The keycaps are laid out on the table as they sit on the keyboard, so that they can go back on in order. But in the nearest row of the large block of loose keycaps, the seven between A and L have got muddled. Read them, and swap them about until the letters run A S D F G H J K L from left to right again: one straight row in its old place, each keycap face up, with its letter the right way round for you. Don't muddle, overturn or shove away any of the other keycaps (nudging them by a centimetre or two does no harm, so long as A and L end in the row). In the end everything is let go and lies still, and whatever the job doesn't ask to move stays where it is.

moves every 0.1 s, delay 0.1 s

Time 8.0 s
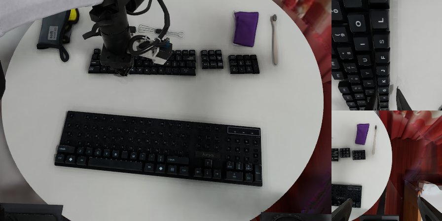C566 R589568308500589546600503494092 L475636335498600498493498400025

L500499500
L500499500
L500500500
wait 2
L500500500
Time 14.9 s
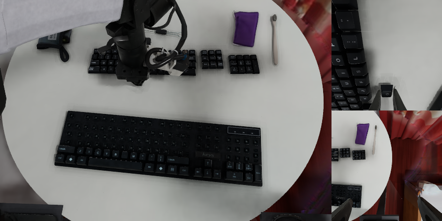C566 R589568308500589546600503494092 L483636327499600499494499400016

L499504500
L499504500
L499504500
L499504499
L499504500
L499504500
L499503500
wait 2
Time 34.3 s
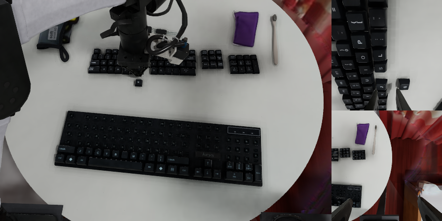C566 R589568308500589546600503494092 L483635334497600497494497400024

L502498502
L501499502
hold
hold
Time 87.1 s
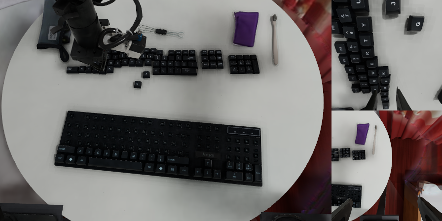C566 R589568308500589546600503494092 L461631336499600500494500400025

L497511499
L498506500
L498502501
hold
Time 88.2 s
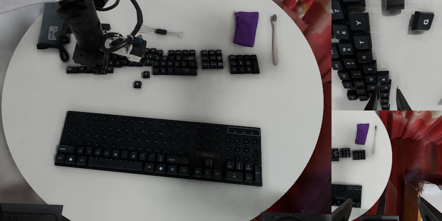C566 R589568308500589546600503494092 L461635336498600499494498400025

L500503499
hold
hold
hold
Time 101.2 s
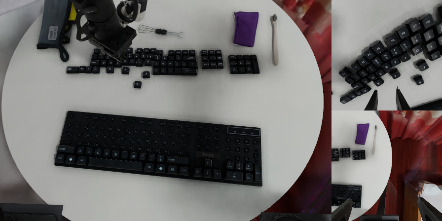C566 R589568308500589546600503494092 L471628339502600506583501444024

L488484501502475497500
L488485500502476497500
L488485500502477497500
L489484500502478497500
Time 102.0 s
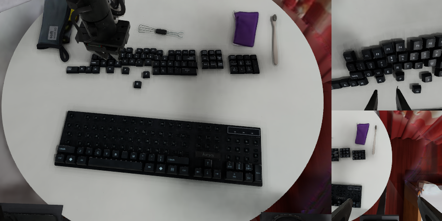C566 R589568308500589546600503494092 L468629339502600504598499482024

L490484501502485498500
L491490501501489499500
L492496501500493500500
L493500500499496500500
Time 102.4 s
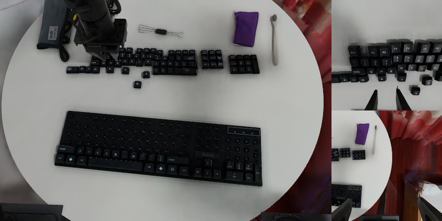C566 R589568308500589546600503494092 L467629339501600503600499494024

L493505499498497501500
L493504499
L493508498498498501500
L493509499498498501500
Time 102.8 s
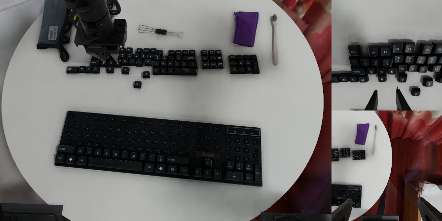C566 R589568308500589546600503494092 L467629338501600503600499495024

L492509497497498502500
L493510498497498502500
L493509498497499502500
L493508498
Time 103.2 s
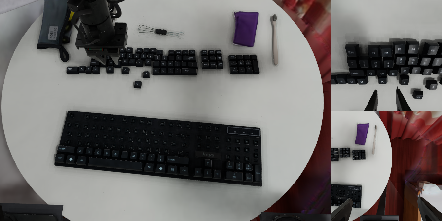C566 R589568308500589546600503494092 L467632338500600500600500496024

L493506499
L493505499
L493505499
L493505499
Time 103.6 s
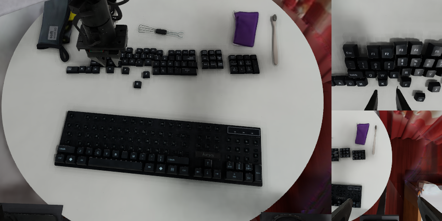C566 R589568308500589546600503494092 L467633337499600499600501496024

L494504500
L494504500
L494504501
L494504500
L495502501
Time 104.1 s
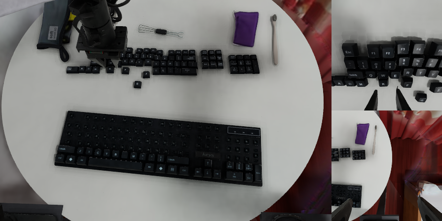C566 R589568308500589546600503494092 L466633337499600499600501496024

L496501501
L498500501
hold
hold
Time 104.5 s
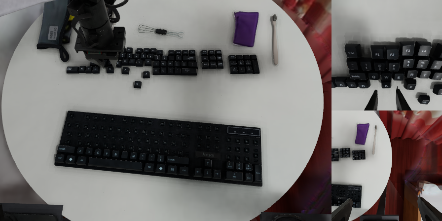C566 R589568308500589546600503494092 L465634337499600498600501497024

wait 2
L500502500
L500505500
L500504499
L499503499
L500502500
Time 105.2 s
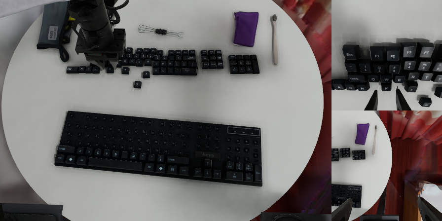C566 R589568308500589546600503494092 L465635337499600498600501497024

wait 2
L500502500
hold
L500502500
L500503499
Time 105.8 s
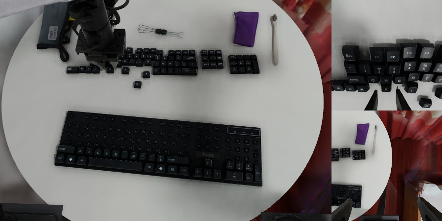C566 R589568308500589546600503494092 L465636337499600499600501497024

L500505499
L500506500
L499506500
L500504499
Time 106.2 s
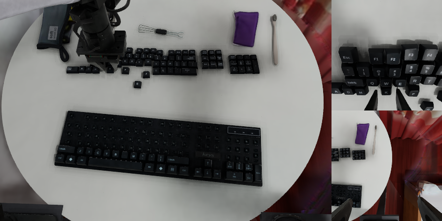C566 R589568308500589546600503494092 L465637337499600499600501497024

L500501499
hold
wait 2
L500500500500500500495
L500500500500500500495
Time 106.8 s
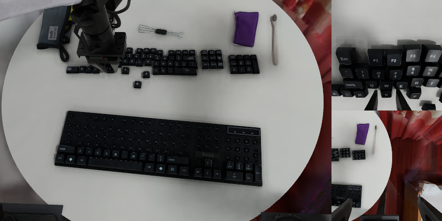C566 R589568308500589546600503494092 L465638337499600498600501497023

L500500500500500500494
L500500500500500500494
L500500500500500500494
L500500500500500500494
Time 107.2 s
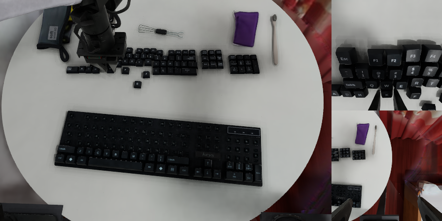C566 R589568308500589546600503494092 L465638337499600498600501497017

L500500500500500500495
L500500500500500500495
L500497501501500499507
L501494502
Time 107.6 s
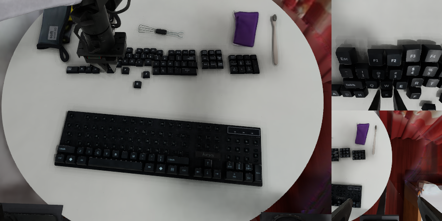C566 R589568308500589546600503494092 L465638337499600498600501497017

L501488503503500498500
L502483504504500498500
L503475505506500497500
L503466507508500496500
L504455508511500494500
L504447509514500493500
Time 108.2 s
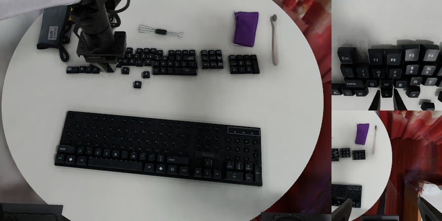C566 R589568308500589546600503494092 L465636337499600500600501497017

L504443508514500493500
L503446506513500493500
L504464493508501496500
L506479481503502498500
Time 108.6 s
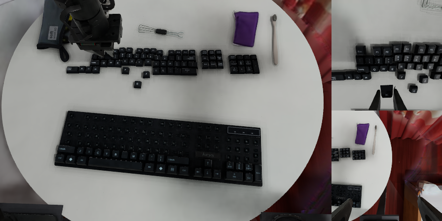C566 R589568308500589546600503494092 L466624339505599510600496496017

L507494471498502500500
L509502470496502501500
L509499476497502501500
L506498486498500500500
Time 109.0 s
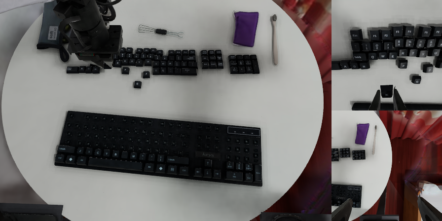C566 R589568308500589546600503494092 L466627331502600505600498493017

L503499493499499500500
L501503494498499501500
L501506494497499501500
L502505495497499501500
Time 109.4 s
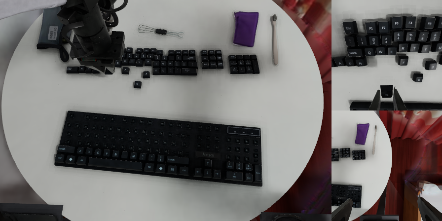C566 R589568308500589546600503494092 L467628330502600504600499493017

L502508494497499501500
L502508494497499501500
L502507494497499501500
L502507495497499501500
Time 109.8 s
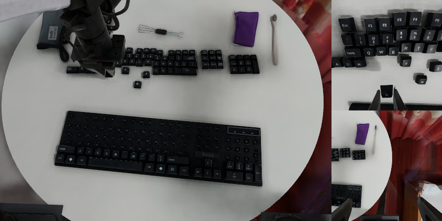C566 R589568308500589546600503494092 L466630329500600501600500493017

L502507495497499501500
L502506496
L503504496
L503503496
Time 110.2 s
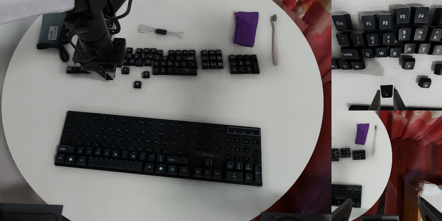C566 R589568308500589546600503494092 L466632329499600499600501493017

L503503496
L503503497
L504502498
L504501498
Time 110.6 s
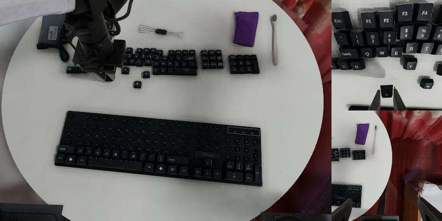C566 R589568308500589546600503494092 L466633328499600499600501493017

L504501498
L504500498
L504500498
L503500498
L503500498
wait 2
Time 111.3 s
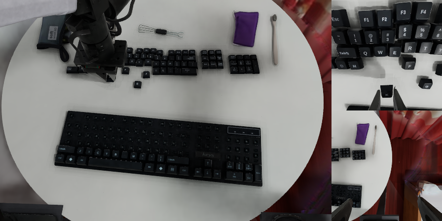C566 R589568308500589546600503494092 L467633328499600498600501494017

hold
hold
L499502500
L499504500
L499506500
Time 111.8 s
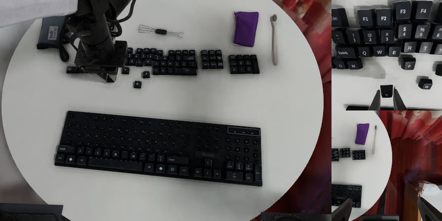C566 R589568308500589546600503494092 L467634328499600499600501494017

L499506500
L499506500
L499506500
L500507500
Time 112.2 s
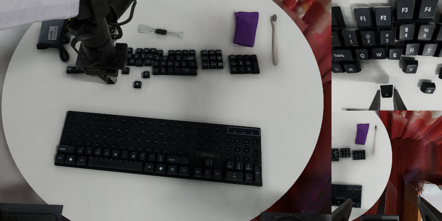C566 R589568308500589546600503494092 L467636328499600499600501494017

L499507500
L499505500
L499502500
hold
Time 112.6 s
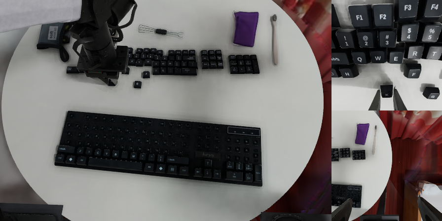C566 R589568308500589546600503494092 L467638327499600498600501494017

hold
hold
L500500500500500500514
L500500500500500500507
hold
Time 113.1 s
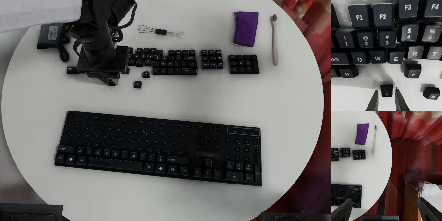C566 R589568308500589546600503494092 L467638328499600498600501494024

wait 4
L500496502
L501493503502500499500
L502487505504500498500
L503482506505500498500
L503474507507500497500
L504465508509500495500
L505456508511500494500
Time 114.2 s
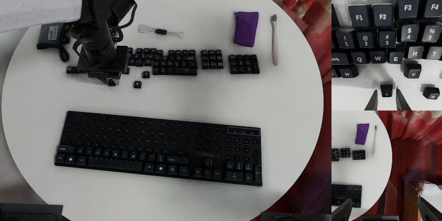C566 R589568308500589546600503494092 L467637328499600499600501494024

L505450508511500494500
L504458506509500495500
L503467505506500497500
L505473506505503497500
